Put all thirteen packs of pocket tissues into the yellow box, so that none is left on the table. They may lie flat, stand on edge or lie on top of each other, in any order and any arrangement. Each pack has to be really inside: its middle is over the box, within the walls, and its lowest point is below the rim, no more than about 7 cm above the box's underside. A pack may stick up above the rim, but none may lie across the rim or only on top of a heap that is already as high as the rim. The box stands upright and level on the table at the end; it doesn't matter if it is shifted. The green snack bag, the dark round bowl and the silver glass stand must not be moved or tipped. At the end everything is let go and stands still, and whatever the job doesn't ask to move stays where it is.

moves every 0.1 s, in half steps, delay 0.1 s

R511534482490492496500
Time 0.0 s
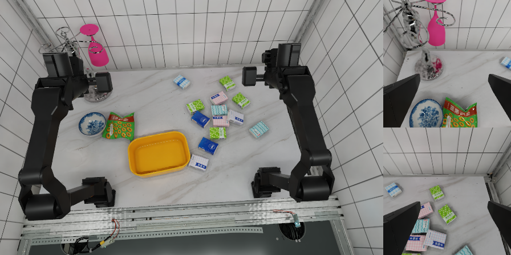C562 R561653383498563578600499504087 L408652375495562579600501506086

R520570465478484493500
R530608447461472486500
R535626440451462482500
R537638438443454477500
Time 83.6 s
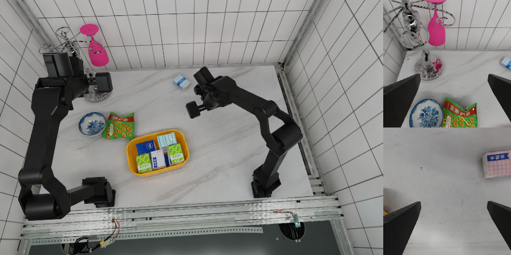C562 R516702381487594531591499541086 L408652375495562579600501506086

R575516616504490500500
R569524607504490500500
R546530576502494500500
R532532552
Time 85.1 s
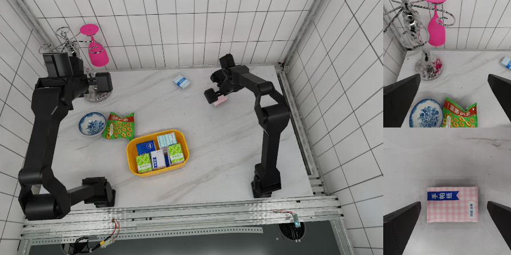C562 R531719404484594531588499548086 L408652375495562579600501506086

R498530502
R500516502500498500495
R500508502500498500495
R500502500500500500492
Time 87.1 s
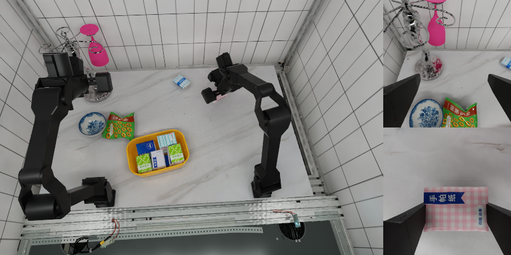C562 R522709397484594531588499548065 L408652375495562579600501506086

R392462407500510502500
R392468405500510500500
R390468407498510502500
R388470407498510502500
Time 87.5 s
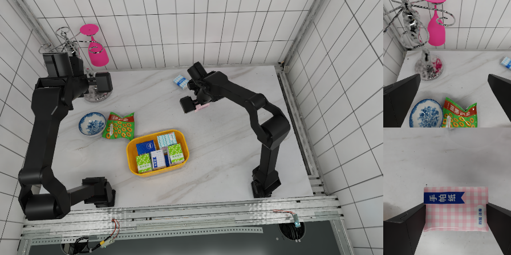C562 R500702378486594532591500542065 L408652375495562579600501506086

R388474407500512502500
R388484407500512500500
R386492407498512500500
R386498407498510502500
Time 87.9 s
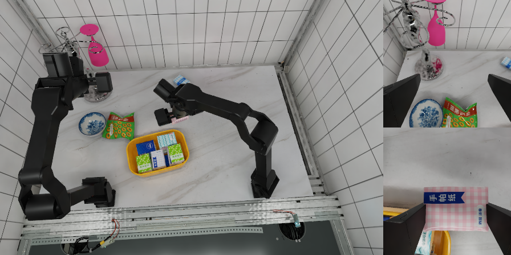C562 R477698360488594533594500535065 L408652375495562579600501506086

R386504405500510502500
R394506409500508500500
R400504417500508500500
R423502440
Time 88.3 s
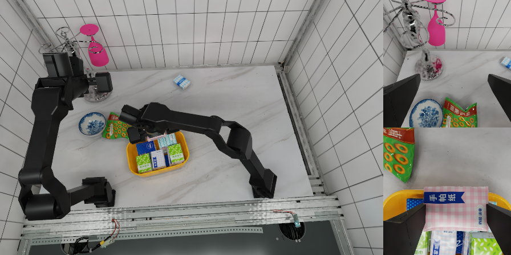C562 R455700341490594533596500529065 L408652375495562579600501506086

R444502455
R473500479
R492500494
hold
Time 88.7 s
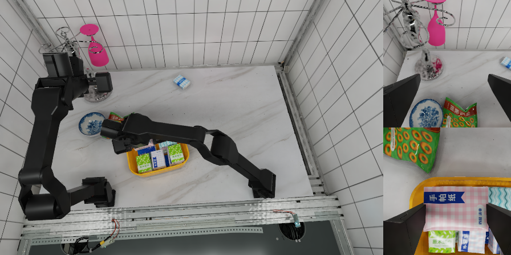C562 R448700336490594533596500528065 L408652375495562579600501506086

hold
hold
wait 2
R500518502500502500500
R500536502
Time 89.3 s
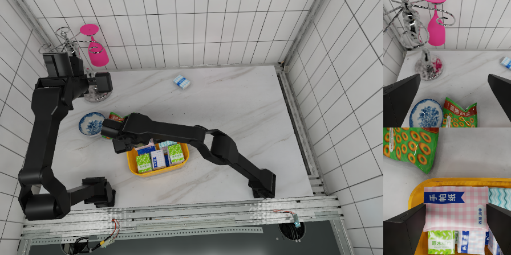C562 R448701336490594534596500528065 L408652375495562579600501506086

R500546504
R500546502
R500534500
R500526500
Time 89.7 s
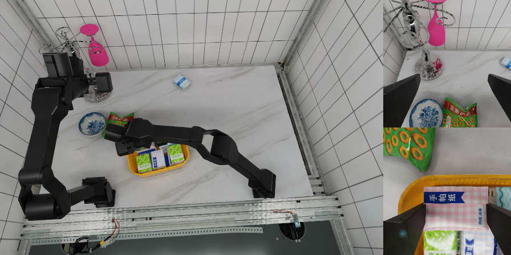C562 R448710336491594534596500527065 L408652375495562579600501506086

R500514500498500500516
R500508500498500500516
R500504500500500500510
hold
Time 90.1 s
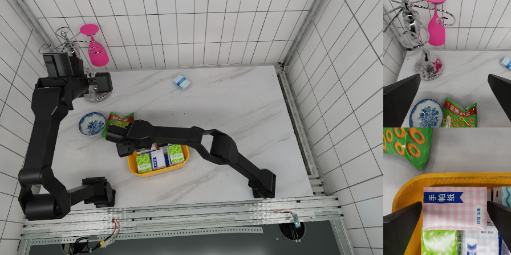C562 R448711337490594533596500527080 L408652375495562579600501506086

hold
hold
hold
R502466504
R506434506
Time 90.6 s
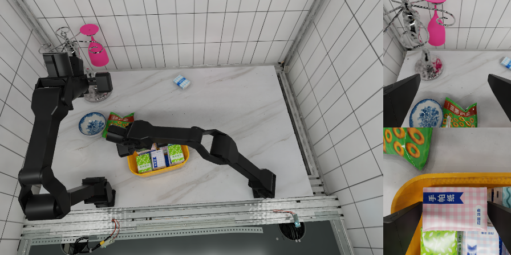C562 R448710337490594533596500527080 L408652375495562579600501506086

R521436555504494502496
R539462604506488502500
R548490630508482504500
R550500630510478504500
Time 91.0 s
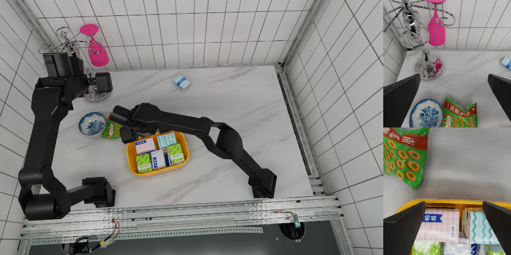C562 R455701354487593535594501533077 L408652375495562579600501506086

R548504630512476505500
R548504630512474505500
R548502630514474507500
R548502630514472507500
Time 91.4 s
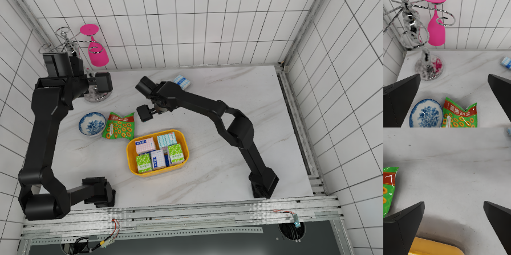C562 R465702380476589539587501550076 L408652375495562579600501506086

R548502632514472507500
R546502630512472507500
R548506630512474505500
R548506630512474505500
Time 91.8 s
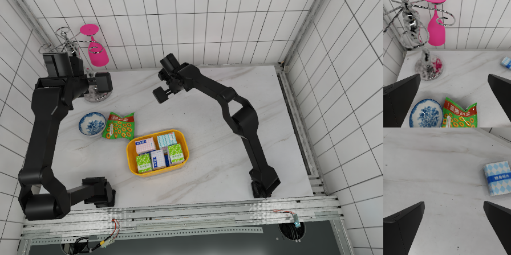C562 R475703407465584540576501565076 L408652375495562579600501506086

R542516620512478505500
R537524608512482507500
R526532577510488504500
R516534551508492504500
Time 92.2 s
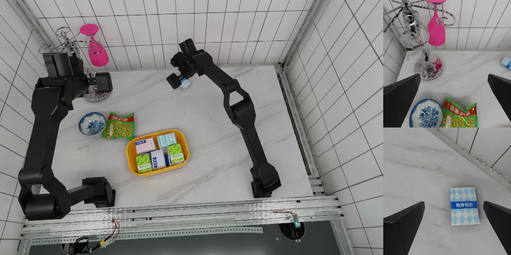C562 R483708428456580541568499574076 L408652375495562579600501506086

R505520520504496502500
R500506506
hold
hold
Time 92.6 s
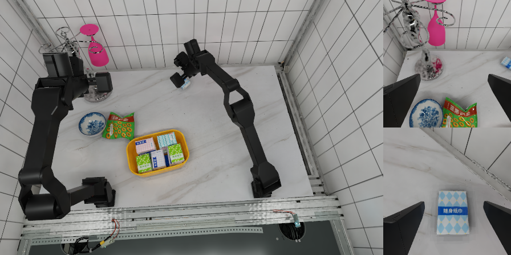C562 R484710431455579542566498575076 L408652375495562579600501506086

hold
hold
R502526502498500498500
R506550506494500498500
R504560504494502498500
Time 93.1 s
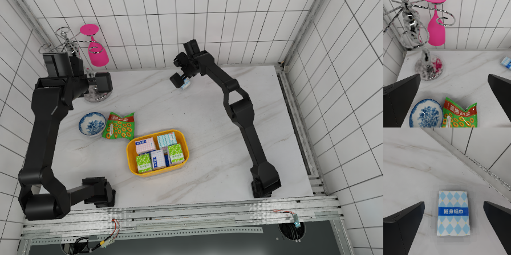C562 R484715431456580541566498575076 L408652375495562579600501506086

R502556504
R500540504498502500495
R498532500498500500495
R498516500500500500492
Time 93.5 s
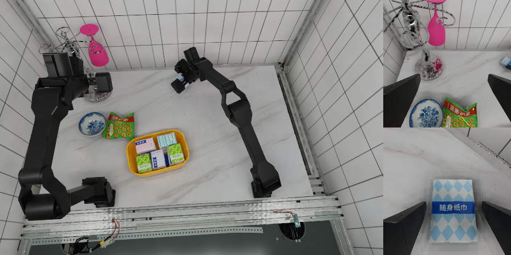C562 R484724431457581540567499574070 L408652375495562579600501506086

R500506500500500500492
R498502500500500500492
R498500500500500500492
R498500500500500500492
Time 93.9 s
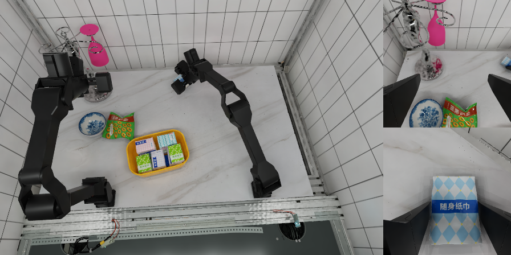C562 R484725431457581540567499574052 L408652375495562579600501506086

R500500502500500500492
R500498500500500500495
R502500500500500500492
R500500498500500500492
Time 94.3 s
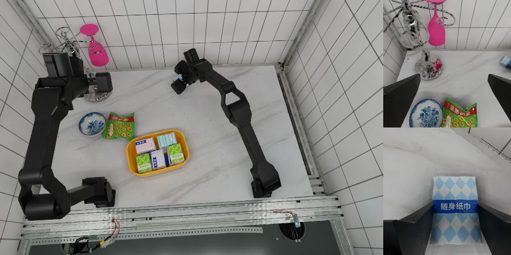C562 R484725431457581540567499574047 L408652375495562579600501506086

R500502500500500500495
R498500500500500500492
R500498502500500500495
R500500500500500500495
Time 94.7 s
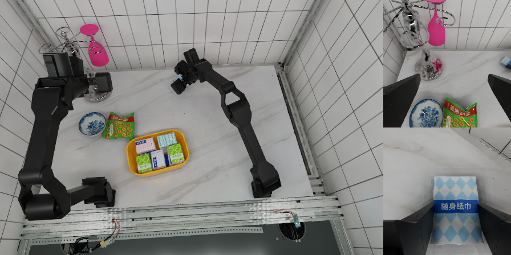C562 R484725431457581540567499574045 L408652375495562579600501506086

R500500500500500500495
R500500500500500500506
R500468496
R498432490
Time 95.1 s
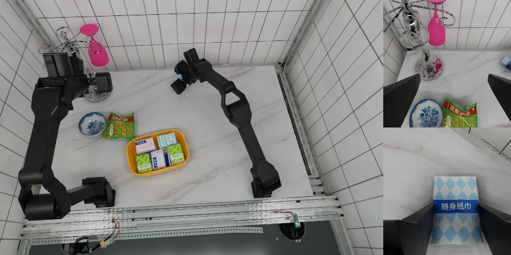C562 R484724431457581539567499574045 L408652375495562579600501506086

R490418447500504500500
R484424409498510500500
R478448379494516500500
R478464371492518498500
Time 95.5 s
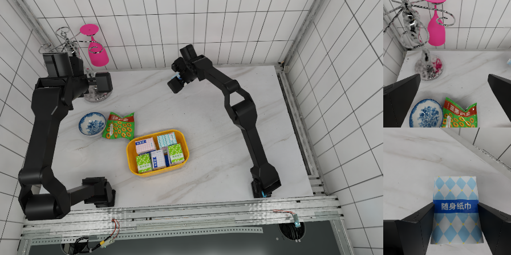C562 R481708416460582541571500570045 L408652375495562579600501506086

R478470369494520498500
R478470369494522498500
R478470369492522498500
R478470369492524498500
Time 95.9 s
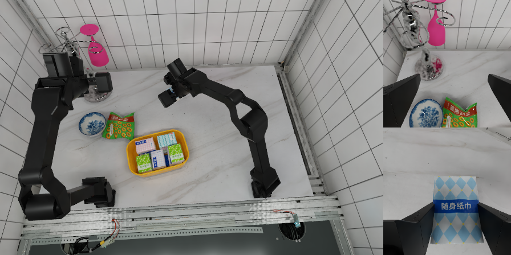C562 R476701390467584543581501559045 L408652375495562579600501506086

R480474367492524498500
R478478365492524498500
R478488365492524498500
R478498367492522498500
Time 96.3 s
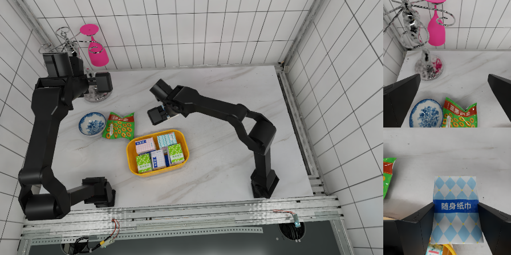C562 R471696363477587544589502545045 L408652375495562579600501506086

R478506365492520498500
R476508365492520498500
R478508377494518498500
R479506387494516500500
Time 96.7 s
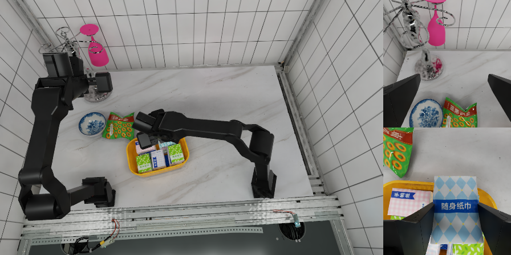C562 R466697336484589543595502532045 L408652375495562579600501506086

R486506415496510500500
R491504440498506500500
R495502472
R498500490
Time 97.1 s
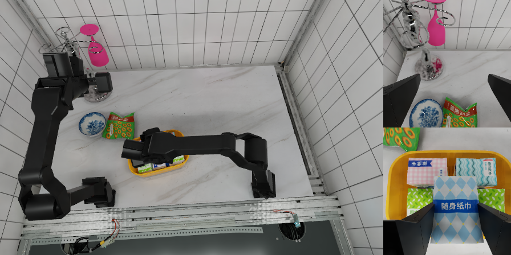C562 R464698323486590542596502527045 L408652375495562579600501506086

hold
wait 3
R498520500
R498540500
R500550500500498498500
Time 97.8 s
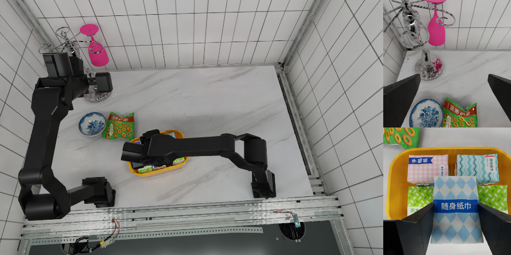C562 R464701323486590542596502527045 L408652375495562579600501506086

R500546502
R498536502
R500526500
R500516500500500500517
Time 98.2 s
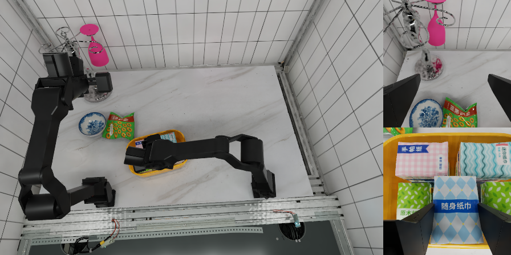C562 R464709323486590542596502528045 L408652375495562579600501506086

R500510500500500500517
R500504500500500500509
hold
hold
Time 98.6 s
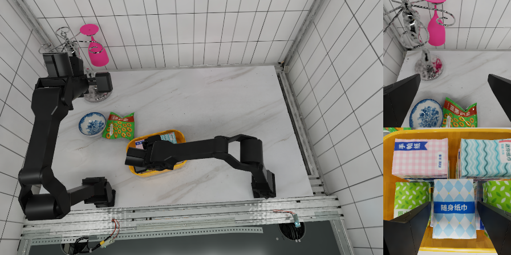C562 R464710323486590542596502528060 L408652375495562579600501506086

hold
R502470500
R504438500
R534410500500500500527
R564402499500500500527
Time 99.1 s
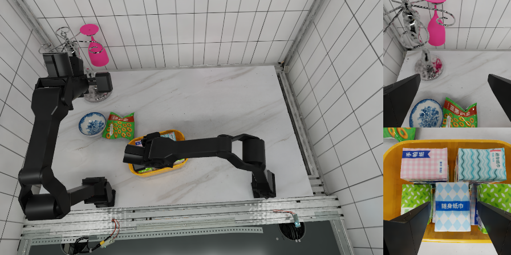C562 R466699323486590542596502528073 L408652375495562579600501506086

R598422499500500500513
R618446500
R618466498
R610472497
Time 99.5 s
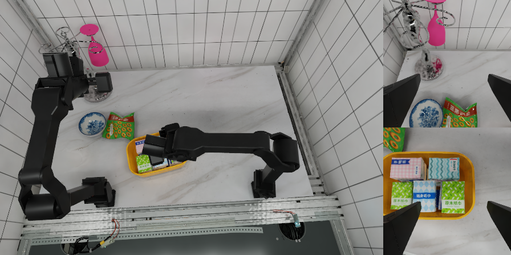C562 R487686323486589542596502528085 L408652375495562579600501506086

R582482498
R560488499
R530492499
R510498498
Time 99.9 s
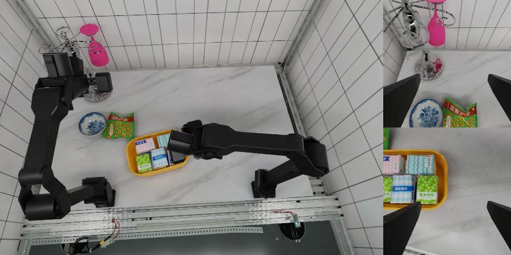C562 R500682322486589542596502528085 L408652375495562579600501506086

hold
hold
hold
hold
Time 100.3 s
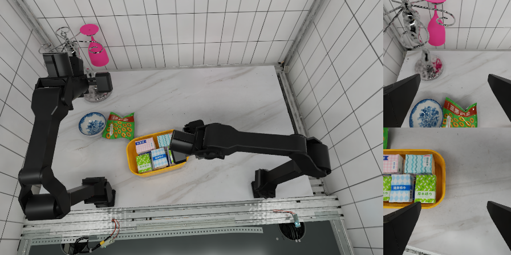C562 R500682322486589542596502528085 L408652375495562579600501506086

hold
hold
hold
hold
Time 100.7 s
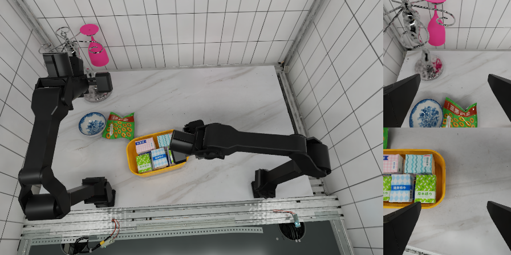C562 R500682322486590542596502528085 L408652375495562579600501506086

hold
hold
hold
hold
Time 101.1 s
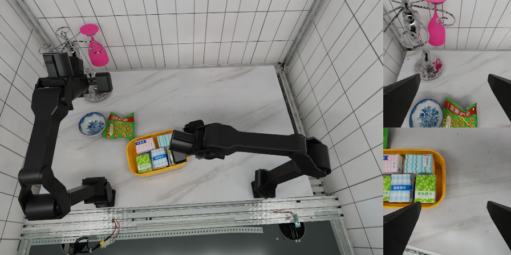C562 R500682322486590542596502528085 L408652375495562579600501506086

done
